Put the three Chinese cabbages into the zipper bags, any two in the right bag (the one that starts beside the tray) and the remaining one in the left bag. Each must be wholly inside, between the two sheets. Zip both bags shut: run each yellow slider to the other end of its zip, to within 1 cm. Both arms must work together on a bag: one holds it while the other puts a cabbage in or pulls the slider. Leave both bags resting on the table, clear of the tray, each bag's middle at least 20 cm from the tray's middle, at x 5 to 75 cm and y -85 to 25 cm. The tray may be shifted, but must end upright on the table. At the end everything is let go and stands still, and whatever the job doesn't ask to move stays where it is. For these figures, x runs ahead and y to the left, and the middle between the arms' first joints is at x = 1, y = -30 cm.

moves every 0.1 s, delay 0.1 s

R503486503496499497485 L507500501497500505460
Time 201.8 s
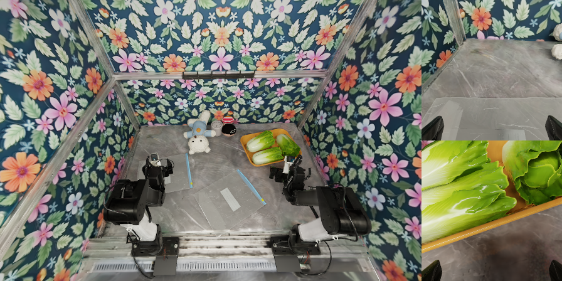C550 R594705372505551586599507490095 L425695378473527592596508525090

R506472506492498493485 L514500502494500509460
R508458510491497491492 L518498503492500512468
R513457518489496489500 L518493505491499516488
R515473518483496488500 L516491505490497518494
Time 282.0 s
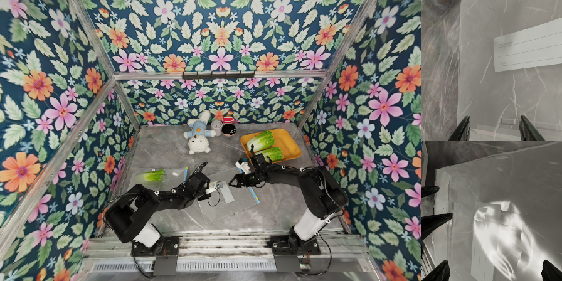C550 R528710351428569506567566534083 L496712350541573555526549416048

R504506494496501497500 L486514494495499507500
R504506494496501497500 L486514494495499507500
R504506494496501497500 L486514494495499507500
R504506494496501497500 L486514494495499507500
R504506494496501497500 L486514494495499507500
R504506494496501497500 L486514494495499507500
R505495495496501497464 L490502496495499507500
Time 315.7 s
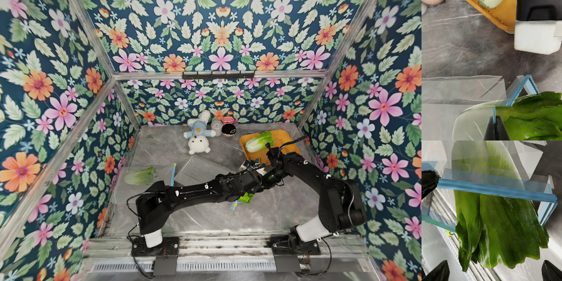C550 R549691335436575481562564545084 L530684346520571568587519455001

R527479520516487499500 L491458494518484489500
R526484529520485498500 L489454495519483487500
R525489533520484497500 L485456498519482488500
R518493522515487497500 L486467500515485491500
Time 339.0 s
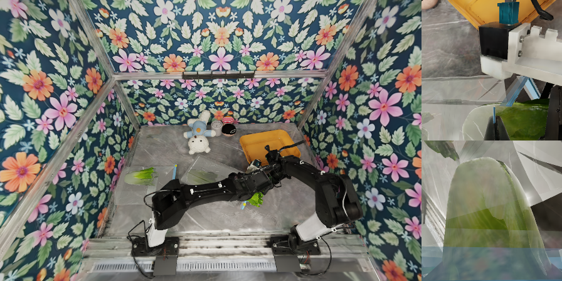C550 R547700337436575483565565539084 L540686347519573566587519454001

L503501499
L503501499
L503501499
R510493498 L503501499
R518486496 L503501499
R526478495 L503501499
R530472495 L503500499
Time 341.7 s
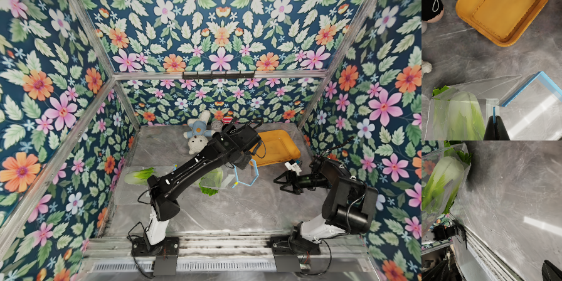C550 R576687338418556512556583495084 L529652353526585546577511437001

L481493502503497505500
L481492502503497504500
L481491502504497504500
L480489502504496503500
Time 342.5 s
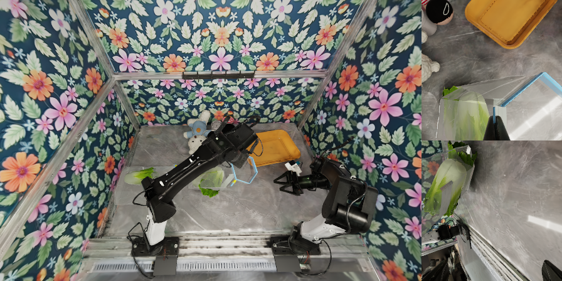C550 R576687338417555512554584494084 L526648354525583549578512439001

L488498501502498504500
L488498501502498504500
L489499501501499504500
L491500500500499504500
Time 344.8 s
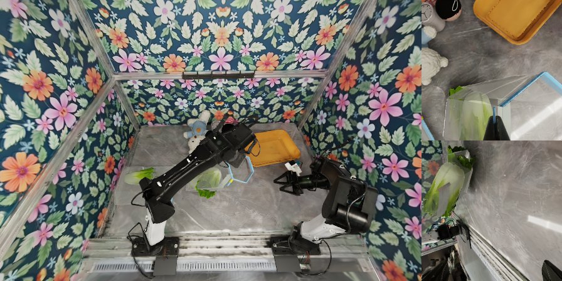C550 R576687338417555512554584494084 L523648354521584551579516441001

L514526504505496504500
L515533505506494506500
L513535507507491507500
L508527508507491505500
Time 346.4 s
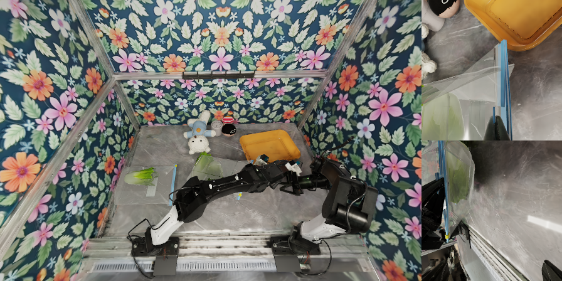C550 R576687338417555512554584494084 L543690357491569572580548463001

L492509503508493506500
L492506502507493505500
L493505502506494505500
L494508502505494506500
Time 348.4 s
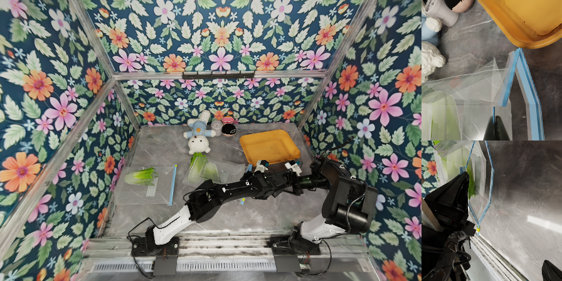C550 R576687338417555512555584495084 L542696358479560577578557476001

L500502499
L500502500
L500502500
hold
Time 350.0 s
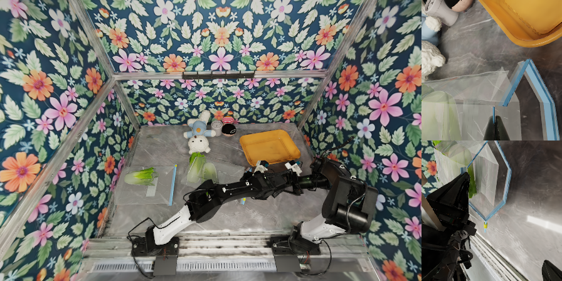C550 R576687338417555512555583494065 L542696358479560577578558476014

R500517495499502499477 L501499500500500500529
R501520494499503499500 L500499500499500500505
R502520495500503498500 L504491495500502501500
R503521496501502497500 L508483490501504502500
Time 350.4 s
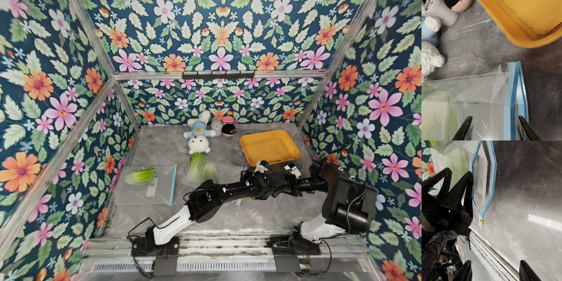C550 R576692336417555513554584490043 L542697358479560577578557476043

R502515498501501497500 L508477484503507503500
R502510499502501497500 L506474478504509504500
R493508497 L495474471507513506500
R484508492500501498500 L486466468509516506500
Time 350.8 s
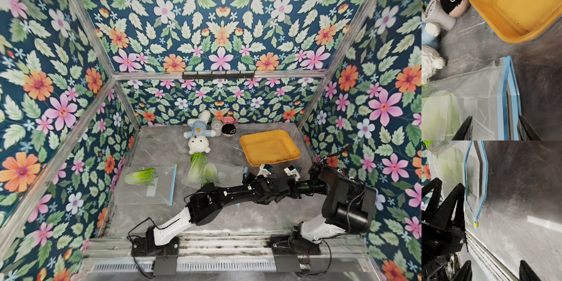C550 R575695335418556514555583489043 L542696349482558580569565468043

R483505493 L488461476510514502500
R480503495501502498500 L493457478511515498500
R479503496501503498500 L493462476512516499500
R480503496501503499500 L489471479510514501500
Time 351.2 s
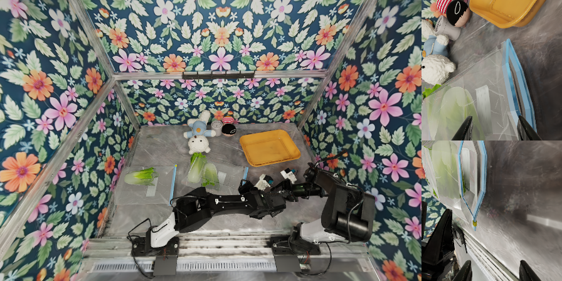C550 R569697331420559513557581488043 L536690340493551586559572462043

R479502498501503500500 L490470477510515501500
R478503499501504500500 L492468473511516500500
R479502498501504501500 L491470476510514500500
R479501499502504501500 L491468474510515500500
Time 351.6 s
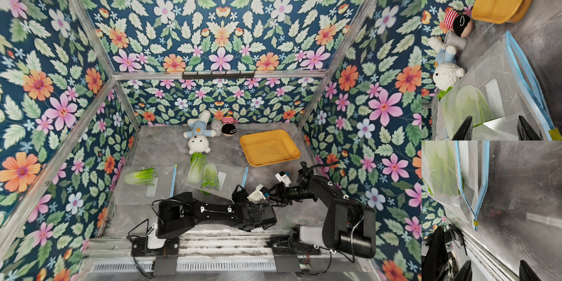C550 R562698328421560514558580486043 L531686330505544590547578459043

R478501500502505501500 L490469473510515501500
R480502500501504500500 L489473477509513502500
R482501502502504500500 L490473477509513501500
R485502504502505499500 L491475479508512500500
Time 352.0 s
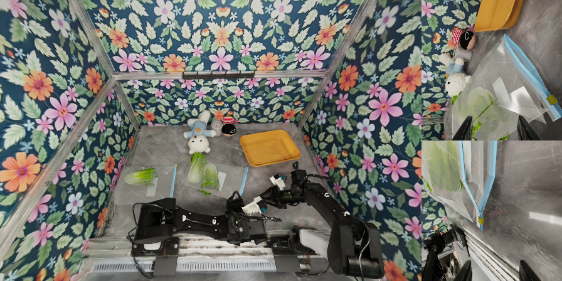C550 R556698326421559514557580484043 L528681323516539591538583458043

R486504503502504499500 L490477480507511501500
R488503504502504499500 L493477483506509500500
R493502507503504499500 L496480489505506498500
R493502506504503498500 L498485495503503498500
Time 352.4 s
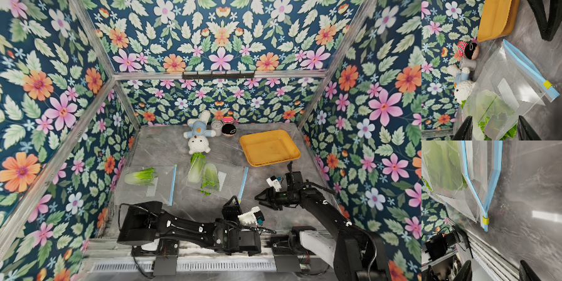C550 R552698324421560514557580481043 L525678316524534591530586459043

R492502505504503498500 L499488499502501497500
R491502504505502498500 L500489500501500496500
R491502505505503498500 L500489500501500496500
R492502506505503498500 L500490501501500496500
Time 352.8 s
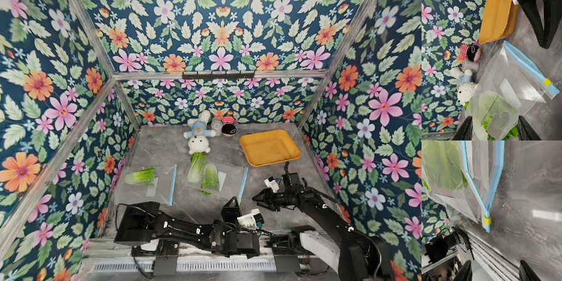C550 R549699323422561514558579479043 L524678316525533591528587460043

R492501506505503499500 L500490501501500496500
R493501507505503499500 L500491501500500496500
R496500507505502499500 L500493500500500497500
R498500508506502499500 L500497500
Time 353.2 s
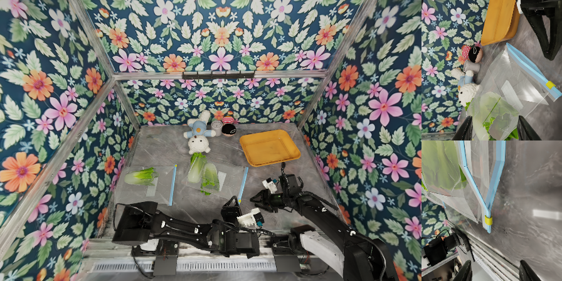C550 R547700322422561514558578477043 L524675316526532591531586461043

R499499509506502499500
R499499508507501499500
R499499507507500500500
R499499507507500500500
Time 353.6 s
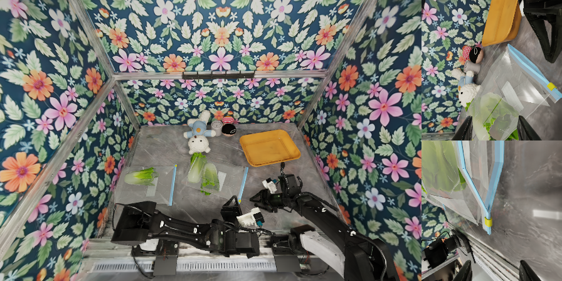C550 R547700323423562515558578477043 L525675316526532591532586461043

R499499506506500500500
R499499505504500500500
R499499503
hold
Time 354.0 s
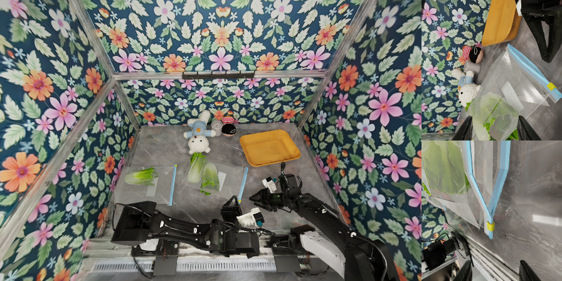C550 R546699325423561519558579481043 L525675316526532591532586461043

hold
hold
hold
R492506502
R484510505
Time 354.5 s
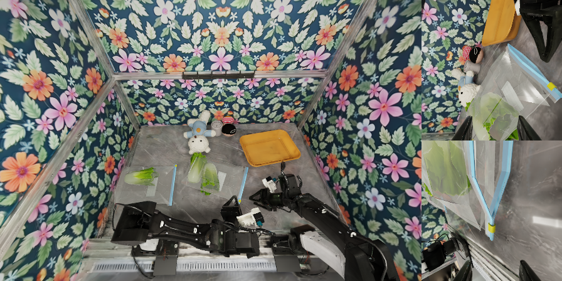C550 R546700325423561519558579482043 L524675316526532591532586461043

R478514508
R479512513
R484506516503504501500
R486503517504504501500
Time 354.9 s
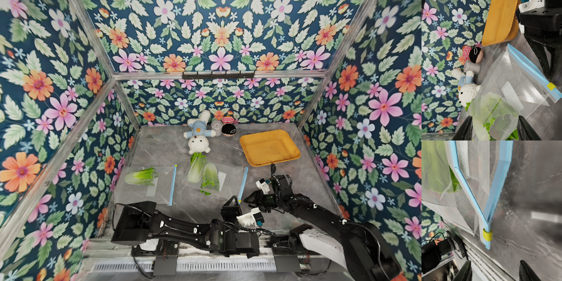C550 R539705324423562514560578480043 L524675316526532591532586461043

R488502515504503501500
R489504511503502501500
R492503509502502501500
R493502508
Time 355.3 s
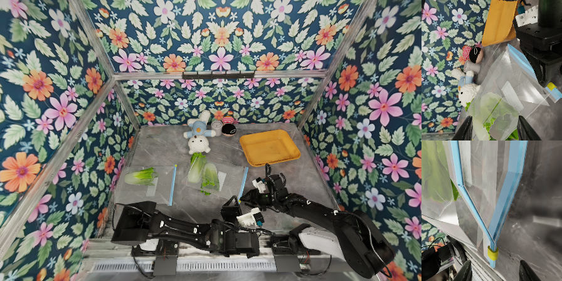C550 R536707327423562516559579481043 L524675316526532591532586461043

R493503507
R493504506
R493505506
R494504506
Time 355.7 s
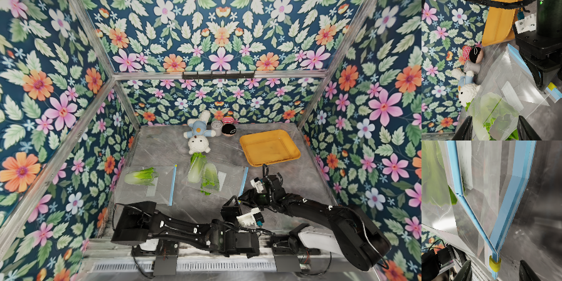C550 R534708328423561517559579481043 L524675316526532591532586461043

R496502505
R498500504
R499500503
R500501502
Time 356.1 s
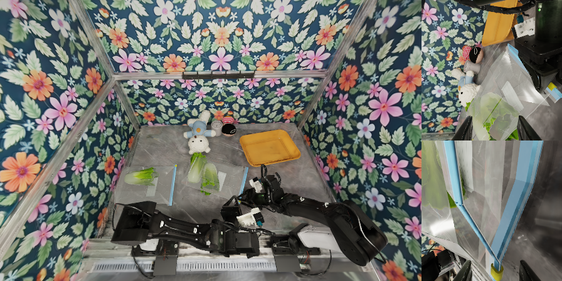C550 R533708329423561518558579481043 L524675316526532591532586461043

hold
hold
hold
hold
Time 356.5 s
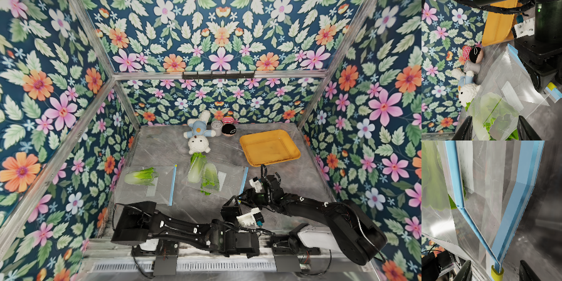C550 R533709329423561518558579482043 L524675316526532591532586461043

hold
hold
R499501500500500500460
R498501501500500500460
R498501501500500500480
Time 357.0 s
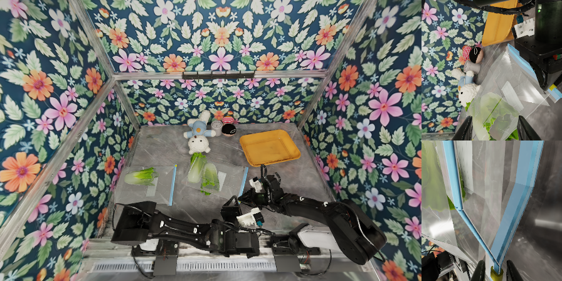C550 R533709329423561518559579481012 L524675316526532591532586461043

R498499501500500500489
R499499501500500500489
R499499501500501500489
R497486499498501503490
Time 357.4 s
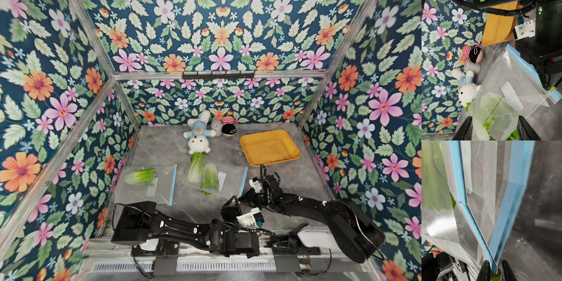C550 R533709329423561518558579481012 L524675316526532591532586461043

R495472497495502506490
R494460496493502509490
R491452495492502512490
R491452493490501512490
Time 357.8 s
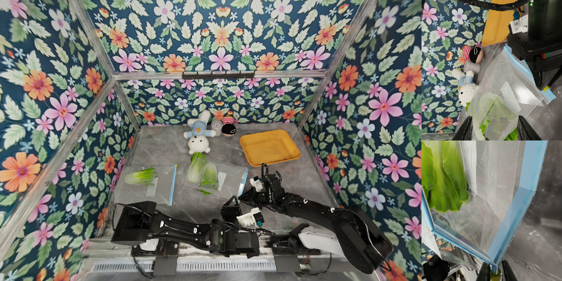C550 R531701329420557520553582478012 L524675316526532591532586461043

R492454490487501512490
R492454490487500512490
R492452489487500512490
R492451489488500512490
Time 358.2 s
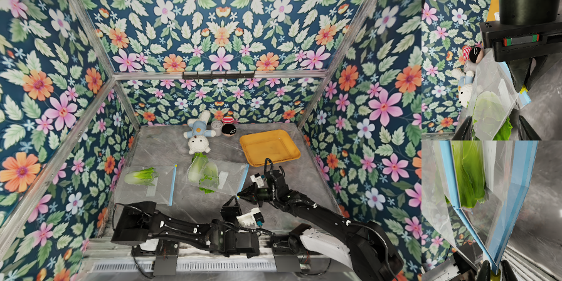C550 R530689327415551517544584467012 L524675316526532591532586461043

R490447490490500514490
R491455493495499512490
R491463496500497510490
R492469499504496508490
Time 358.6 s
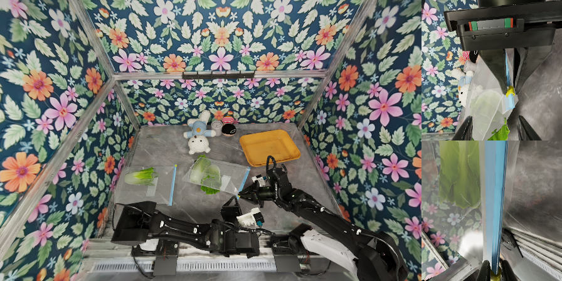C550 R529683325413548514537580453012 L524675316526532591532586461043

R493471500506495507490
R492471496507495507490
R491470493508495507490
R491472491508495507490
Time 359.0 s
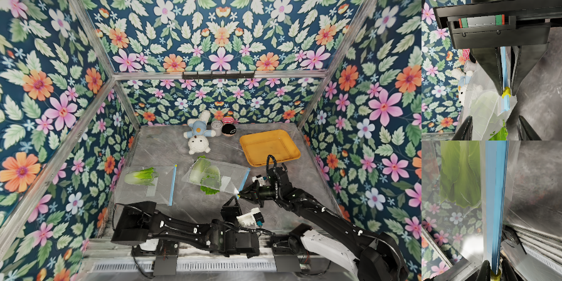C550 R528681324413547513536581453012 L524675316526532591532586461043

R492475492507497506490
R494480494506498504490
R495482495506499504490
R496484496505500503490
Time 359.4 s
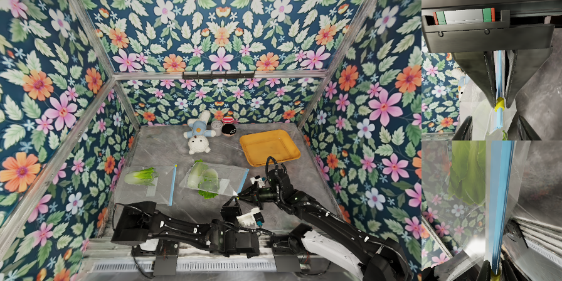C550 R526678320411544511535583456011 L524675316526532591532586461043

R496485497505500503490
R497488499504500502490
R499489501504500502490
R499490503504501502490
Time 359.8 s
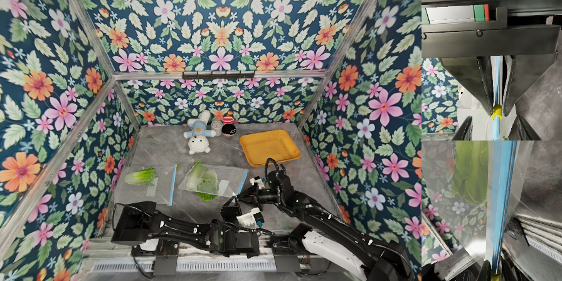C550 R526677319411544511535583457011 L524675316526532591531586461043

R499490503504501502490
R499490503504501502490
R499490503504500502490
R499491503504500502490
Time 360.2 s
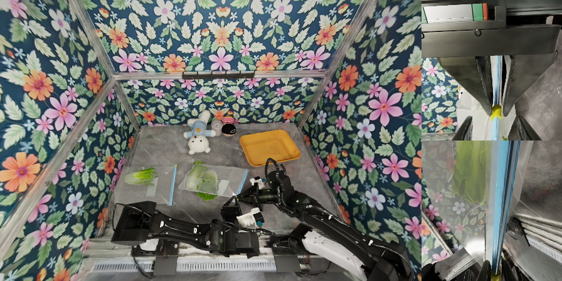C550 R526676319411543511535583456011 L524675316526532591531586461043

R499492503504500502490
R499493502504500501490
R499494502503500501490
R499496502
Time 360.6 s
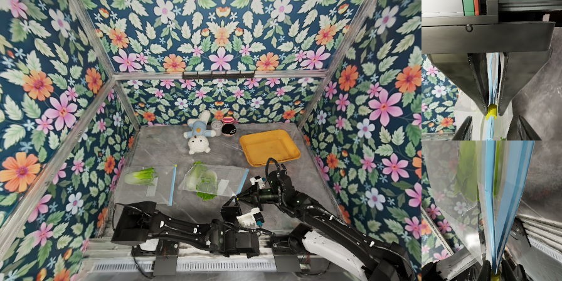C550 R526674319410542513534584458011 L524675316526532591531586461043

hold
hold
hold
hold
